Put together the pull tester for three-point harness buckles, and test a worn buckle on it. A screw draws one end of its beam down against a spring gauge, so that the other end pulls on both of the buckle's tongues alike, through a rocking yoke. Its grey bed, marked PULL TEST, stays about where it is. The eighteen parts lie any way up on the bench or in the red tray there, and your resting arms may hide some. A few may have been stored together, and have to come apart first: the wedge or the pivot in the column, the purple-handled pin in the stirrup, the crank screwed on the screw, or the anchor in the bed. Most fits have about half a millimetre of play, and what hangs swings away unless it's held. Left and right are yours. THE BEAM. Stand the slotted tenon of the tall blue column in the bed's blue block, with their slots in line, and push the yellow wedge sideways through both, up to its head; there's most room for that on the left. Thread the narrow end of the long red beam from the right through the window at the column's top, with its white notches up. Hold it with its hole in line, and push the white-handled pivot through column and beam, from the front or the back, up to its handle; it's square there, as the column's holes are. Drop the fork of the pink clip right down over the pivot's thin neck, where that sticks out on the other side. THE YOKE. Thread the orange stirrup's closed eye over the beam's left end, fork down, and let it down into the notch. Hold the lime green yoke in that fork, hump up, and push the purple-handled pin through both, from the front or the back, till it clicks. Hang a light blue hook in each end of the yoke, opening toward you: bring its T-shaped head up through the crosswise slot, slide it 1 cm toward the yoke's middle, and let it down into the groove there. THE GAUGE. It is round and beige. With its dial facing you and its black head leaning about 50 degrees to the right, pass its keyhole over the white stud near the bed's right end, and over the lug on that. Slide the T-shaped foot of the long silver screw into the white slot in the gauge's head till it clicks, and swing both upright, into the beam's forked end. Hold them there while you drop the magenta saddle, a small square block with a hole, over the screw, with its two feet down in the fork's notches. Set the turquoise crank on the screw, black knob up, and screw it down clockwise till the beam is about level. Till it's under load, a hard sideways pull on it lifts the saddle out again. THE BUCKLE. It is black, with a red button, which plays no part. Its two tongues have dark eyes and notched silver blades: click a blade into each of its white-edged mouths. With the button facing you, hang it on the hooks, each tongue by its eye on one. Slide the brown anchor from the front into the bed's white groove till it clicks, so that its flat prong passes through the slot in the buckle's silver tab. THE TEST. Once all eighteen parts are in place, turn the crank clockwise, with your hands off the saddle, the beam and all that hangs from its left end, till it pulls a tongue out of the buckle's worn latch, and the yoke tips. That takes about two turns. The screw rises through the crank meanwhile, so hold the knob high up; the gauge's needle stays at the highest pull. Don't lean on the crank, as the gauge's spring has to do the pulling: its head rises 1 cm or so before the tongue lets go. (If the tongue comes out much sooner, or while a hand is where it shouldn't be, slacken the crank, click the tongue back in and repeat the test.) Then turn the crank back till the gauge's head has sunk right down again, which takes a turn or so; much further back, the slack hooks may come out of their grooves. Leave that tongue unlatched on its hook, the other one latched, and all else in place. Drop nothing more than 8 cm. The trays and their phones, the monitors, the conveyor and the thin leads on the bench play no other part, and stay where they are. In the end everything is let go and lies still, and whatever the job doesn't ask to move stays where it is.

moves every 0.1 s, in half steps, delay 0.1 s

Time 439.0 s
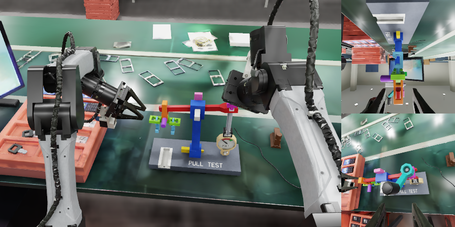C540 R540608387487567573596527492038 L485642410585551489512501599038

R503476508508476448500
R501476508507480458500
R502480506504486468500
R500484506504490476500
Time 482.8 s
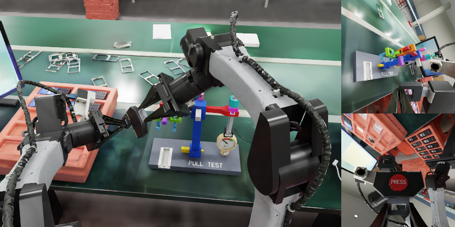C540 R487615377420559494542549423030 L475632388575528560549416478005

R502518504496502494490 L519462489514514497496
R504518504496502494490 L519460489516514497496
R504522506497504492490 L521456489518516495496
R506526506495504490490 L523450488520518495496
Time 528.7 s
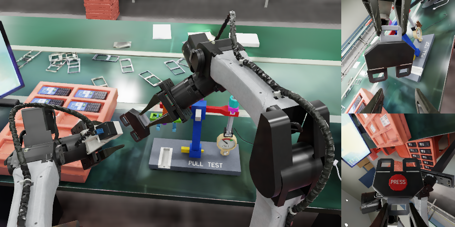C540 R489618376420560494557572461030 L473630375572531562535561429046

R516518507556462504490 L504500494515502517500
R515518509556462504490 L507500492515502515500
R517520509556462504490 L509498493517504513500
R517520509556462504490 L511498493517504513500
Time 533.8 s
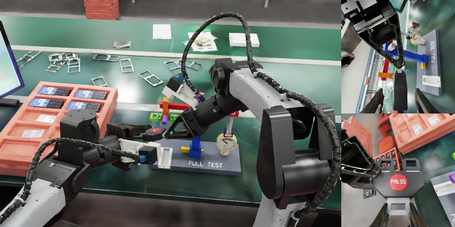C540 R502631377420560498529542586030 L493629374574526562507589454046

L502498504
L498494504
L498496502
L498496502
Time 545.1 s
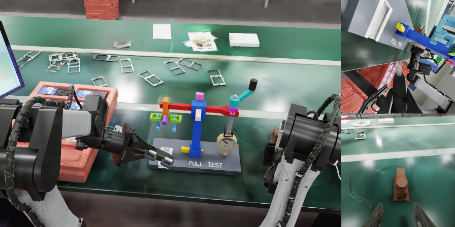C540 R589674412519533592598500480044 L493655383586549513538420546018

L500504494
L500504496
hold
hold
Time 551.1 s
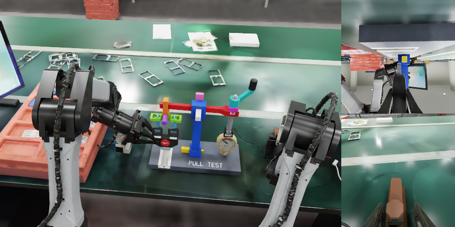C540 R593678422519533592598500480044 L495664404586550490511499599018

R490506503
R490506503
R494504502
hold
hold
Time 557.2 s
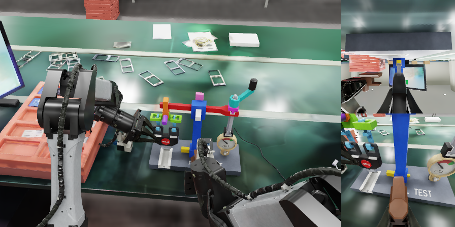C540 R518663380491537592600501509018 L495666408586550490512499599018

R437482516517512511490
R441488514517516511490
R453484513515516511490
R461490511513520511490
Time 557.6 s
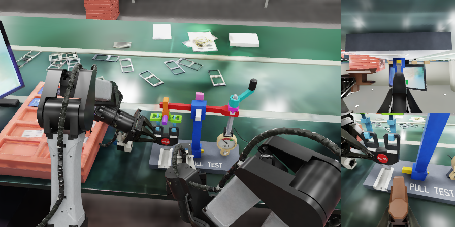C540 R508667380492537593600499509018 L495666408586550490512499599018

R465496510511526511490
R473498508509522509490
R472500504509522509490
R478500502510522507490
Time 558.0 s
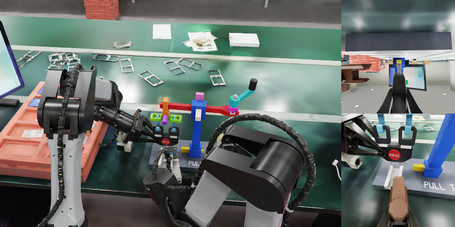C540 R503669381497536593600501503018 L495666408586550490512499599018

R478500502508518505490
R484504501506518504490
R494504502506518502490
R496506502506516502490
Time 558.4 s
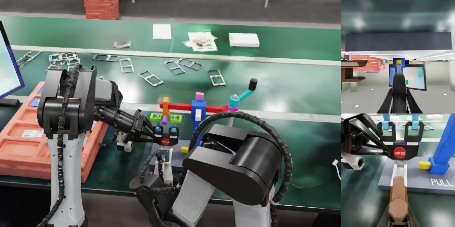C540 R498672381501535594600502498018 L495666408586550490512499599018

R498508500506514500490
R502506500506512500490
R502502500506512500490
R502502500506510500490
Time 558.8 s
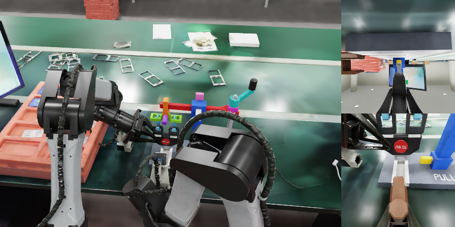C540 R497675381504535593600502495018 L495666408586550490512499599018

R502502500506510498490
R502504500504508496490
R502498500504508498490
R502492500506506500490
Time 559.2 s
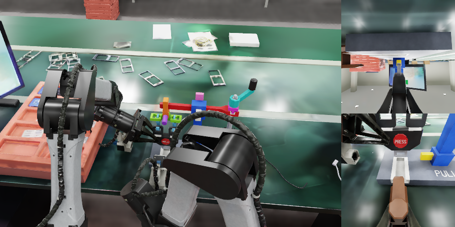C540 R497677381505536593600501494018 L495666408586550490512499599018

R504490500506506500490
R504490500506506498490
R504490500506506498490
R504490500506506498490
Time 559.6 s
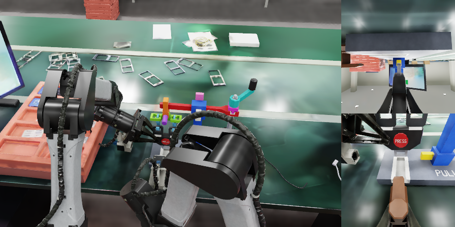C540 R497677381506535593600500493018 L495666408586550490512499599018

R502490500506506500490
R502492502
R500496502
R502498500
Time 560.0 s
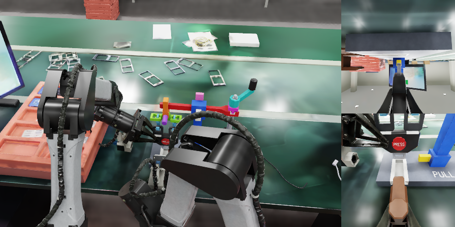C540 R497676381508533594600500491018 L495666408586550490512499599018

hold
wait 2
R498500504
R499498508
R499498508
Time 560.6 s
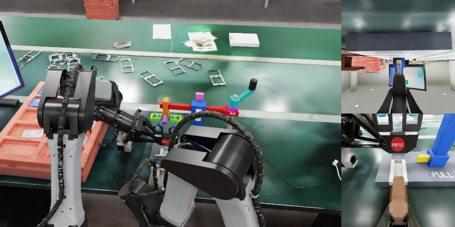C540 R497676381509533594600501491018 L495666408586550490512500599018

R501500510
R501500508
R499502508
R501502508
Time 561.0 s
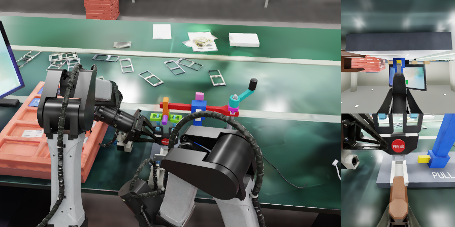C540 R497675381508532594600502491018 L495666408586550490512500599018

R501502508
R499502508
R499504508
R497504508
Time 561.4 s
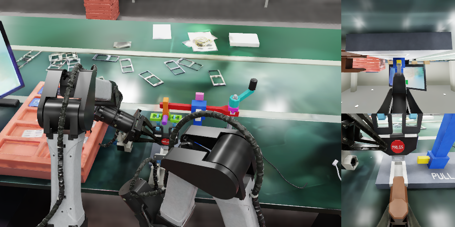C540 R498675382509532594600501490018 L495666408586550490512500599018

R498504506
R496502504
hold
hold
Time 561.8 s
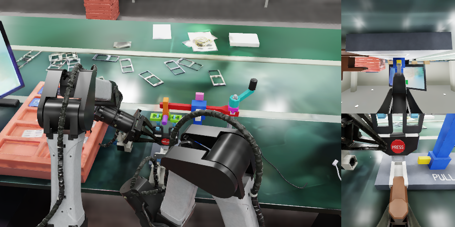C540 R497676382508533594600501491018 L495666408586550490512500599018

R500500502
R500500504
R497498508
R497498508
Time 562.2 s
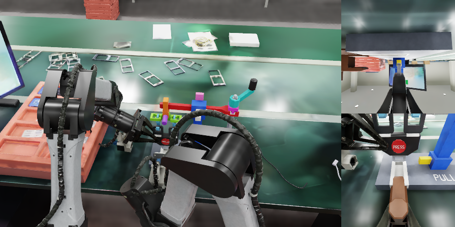C540 R497676383508533594600500491018 L495666408586550490512500599018

R497498508
R497498508
R497498510
R499498512
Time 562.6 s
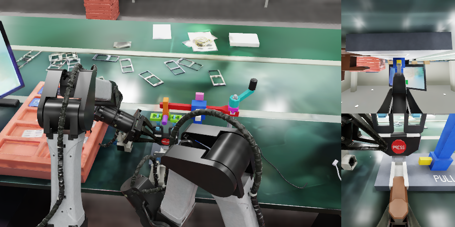C540 R498676384508533594600500491018 L495666408586550490512500599018

R499498512
R499498508
R498498504
hold
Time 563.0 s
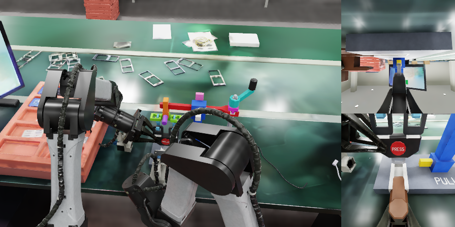C540 R498676385508533594600500491018 L495666408586550490512500599018

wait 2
R495496510
R495494518502498502490
R495494522
R495494522
R495494520
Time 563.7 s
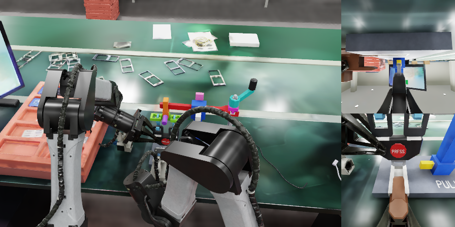C540 R498676388508533594600500491018 L495666408586550490512500599018

R495494520
R495494520
R495494520
R495494520
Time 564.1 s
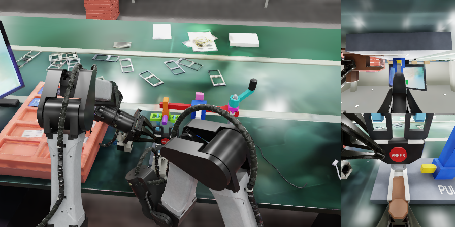C540 R498676390508533594600500491018 L495666408586550490512500599018

R495494520
R495494516
R497494514
R499496514502500502490
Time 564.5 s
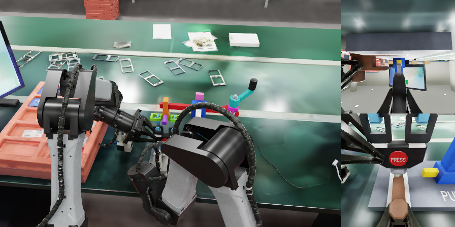C540 R499676393508534594600500491018 L495666408586550490512500599018

R499496512
R499498508
R498498502
hold
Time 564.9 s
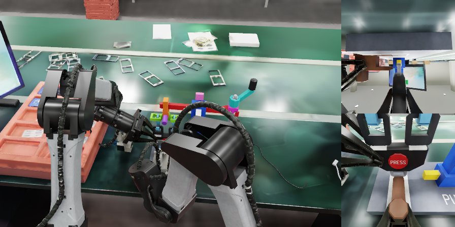C540 R499676394508533594600500491018 L495666408586550490512500599018

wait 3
R498496506
R497494512
R497494514
R497494516
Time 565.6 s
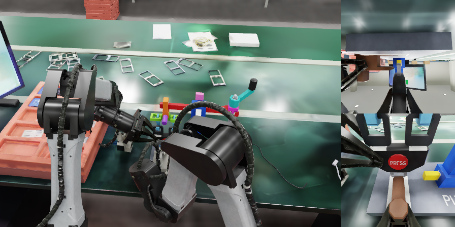C540 R499676395508533594600500491018 L495666408586550490512500599018

R497494516
R497494516
R499494514
R501496514
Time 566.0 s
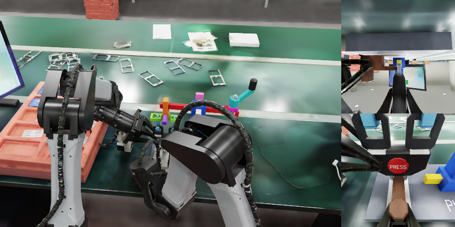C540 R499676397508533594600500491018 L495666408586550490512500599018

R499488518504500504490
R498484524506502504490
R501484522506502504490
R502484522506504504490
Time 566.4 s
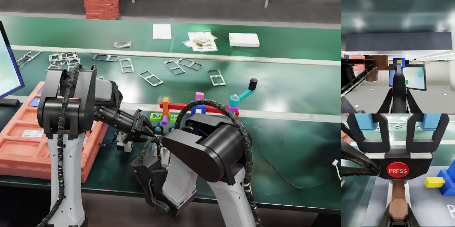C540 R499676399508533594600500491018 L495666408586550490512500599018

R503482518506504506490
R503478516508504507490
R503476514508504507490
R503474514510506507490
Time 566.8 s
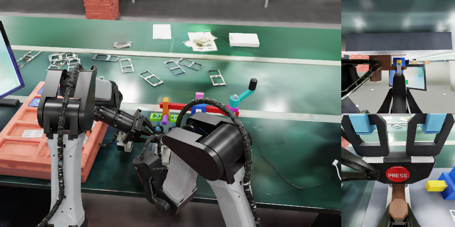C540 R499676400508534594600501491018 L495666408586550490512500599018

R503474514510506507490
R503474514510506507490
R503474512510506507490
R503474512510506507490
R503474512510506507490
R503474512510506507490
R501476512510506507490
R501476510510506507490
R500496502502502502490
R498510494496498498490
R499522490492496495490
R497532486488494493490
R497536484487492491490
R499528488490494493490
R499522490492496495490
R499516492494496496490
R500512494496498498490
R500506496498500500490
R500500500500500500490
R500500500500500500517 L500500500500498500519
R500502498500500500517 L500500500500498500519
R500502498500500500515 L500500500500498500517
R503528482489496491500
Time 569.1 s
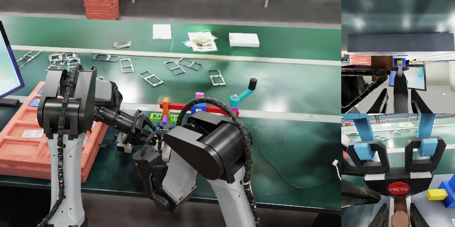C540 R499671403510527596599507488033 L495666407586550490511500599035

R504540476485494487500
R502544476483492487500
R502544476483492487500
R503544478483492487500
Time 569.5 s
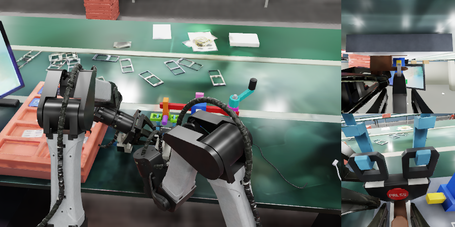C540 R500671403510527596599507487033 L495667408586549490511501599035

R503540480483492489500
R501532486487494491500
R499520490490496493500
R496510494496498496500
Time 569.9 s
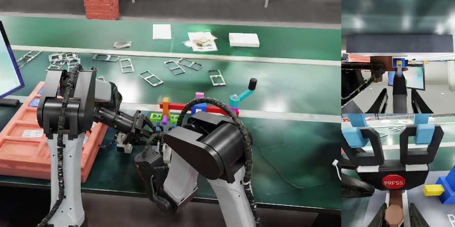C540 R500675401509532594599502489033 L495667408586550490511501599035

R496504496
hold
hold
hold
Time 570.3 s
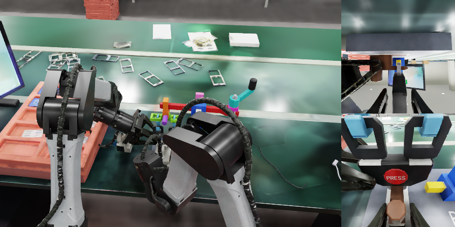C540 R500676400509533594600501491033 L495666408586550491511500599035

hold
R503500488500502500500 L492494497
R504500476498504498500 L484488495498502500500
R508498464498506498500 L476482494
R513488459498508498500 L470478496
R519482451496508496500 L468474502
R520484445495508492500 L472472500498502500500
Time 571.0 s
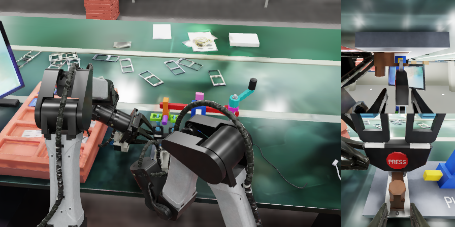C540 R500677394509536593600498492033 L492664407586550490511501599035

R520478441491504487505 L480468499
R522476439487498485505 L486466497
R544466441483496485500 L488464493
R564462446479496483500 L488460493
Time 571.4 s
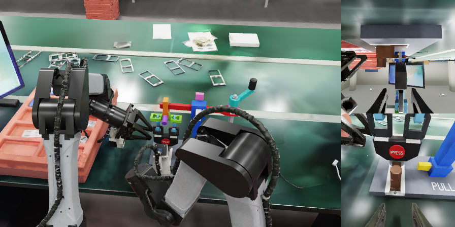C540 R502671383507541591600493495038 L490660407586550489511502599035

R569456453475494484500 L488456493
R567456456471490486500 L488456493
R554474466473492486500 L490466493
R554476470473488486500 L491468491
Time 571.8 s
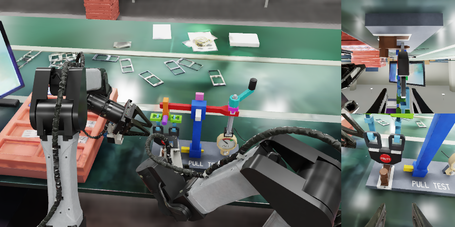C540 R509660379504546589600494499038 L489655406586550489512502599035

R550472471473484488500 L489468491
R546460477476486492500 L488468493
R537440482480484499500 L484466495
R533434488482482501500 L480468493
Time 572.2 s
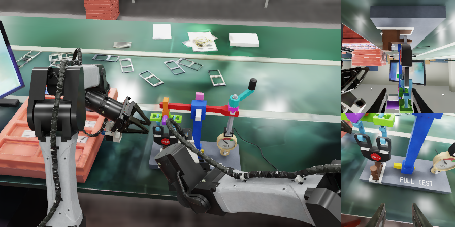C540 R517653375500555583600492505038 L488651405586550489511502599035

R535432490482482503500 L476470492
R534426494484482503500 L475474490500498502500
R532428496486482501500 L475476490500494502500
R534426496486480501500 L473478490500492502500
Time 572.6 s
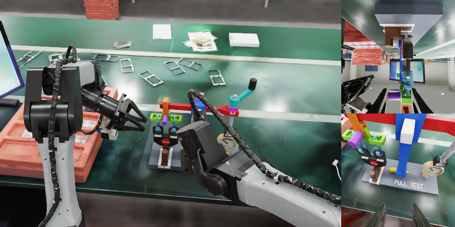C540 R524641376494560580599496510038 L484648405586551491510500600035

R522448494490482501500 L481486491
R522444498492484501500 L479494483496492502500
R526442504492486501500 L480498473492490503500
R537422513494490504500 L476496468492486503500
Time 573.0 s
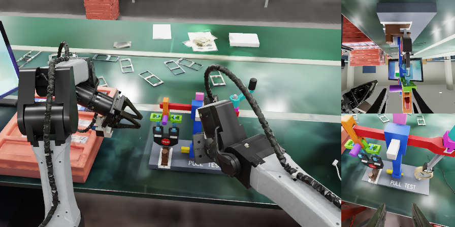C540 R528634377491563577599498513038 L482646402585552494507501600035

R527434510498490504500 L479492481496486504500
R525440512496490502500 L484492477498486504500
R531448514494490500500 L486494467496484504500
R542434525494494500500 L485494457494482504500
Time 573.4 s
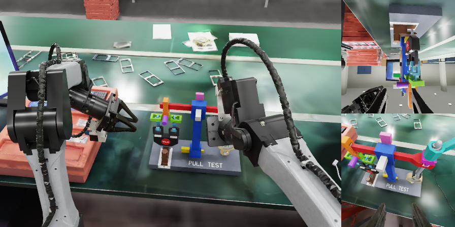C540 R536624381491565575599499512038 L480644396584554500499502600035

R548426529 L483490457496480506500
R544428529498494502500 L485490459498480506500
R538434527498494502500 L487494461498480506500
R538440535500494500500 L488494463500482504500
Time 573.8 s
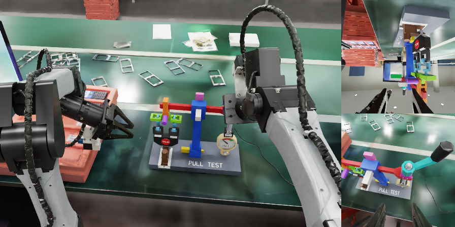C540 R545614388493567574600500509038 L478641387583556507490501600035

R536446537504494500500 L490492467502486504500
R533450538506496500500 L492492471504488502500
R520460523506496500500 L493498483502492502500
R516468523506496500500 L494504494
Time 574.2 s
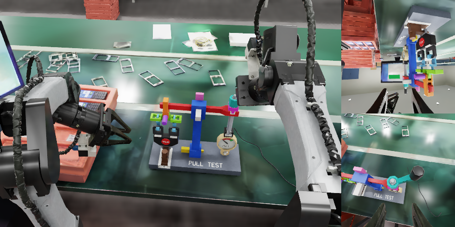C540 R551609393494567574600500509038 L478638382581557513486497599035

R517476521 L494508504
R522480526 L494510506
R520480525504498500500 L496508506
R513476519506498500500 L496508506
